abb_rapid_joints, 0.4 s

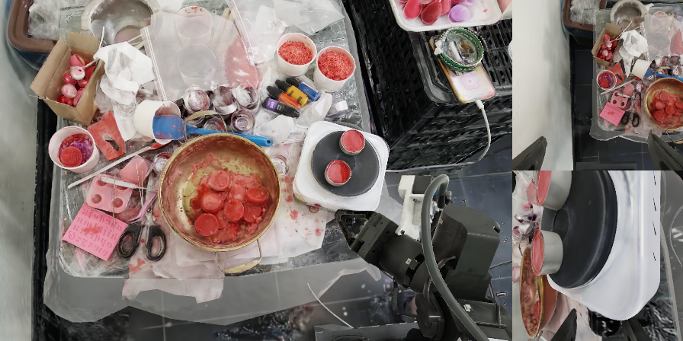R joints -13 48 4 -7 -34 31, 212 -183 33, 64 42 -64, -25 -67 -70, 39. L joints 13 78 99 -84 7 11, 277 273 317, 47 -2 -88, -1 -100 2, 92. Camera 106 6 678, 29 -8 -95, -9 -99 5
T_ROB_R: MoveAbsJ [-13.4,47.5,3.8,-7.3,-33.6,31.0], vmax, fine, tool0;
T_ROB_R: g_MoveTo 38.9;
T_ROB_L: MoveAbsJ [12.8,77.8,98.9,-84.3,7.4,11.4], vmax, fine, tool0;
T_ROB_L: g_MoveTo 91.8;

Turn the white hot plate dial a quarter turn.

T_ROB_R: MoveAbsJ [-13.3,48.1,3.8,-7.1,-33.0,31.3], vmax, fine, tool0;
T_ROB_R: g_MoveTo 38.5;
